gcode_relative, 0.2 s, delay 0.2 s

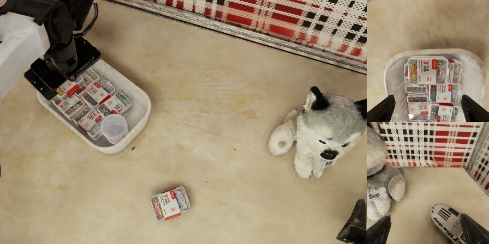R 381 -303 113, 98 -3 -21, -2 -100 4, 90. L 455 369 103, 10 23 -97, 92 -39 0, 86. Camera 150 -1 782, 39 14 -91, 33 -94 0

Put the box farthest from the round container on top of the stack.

T2 G91 G1 X2.9 Y4.3 Z-0.7 A0.0 B0.0 C0.2 S87.2
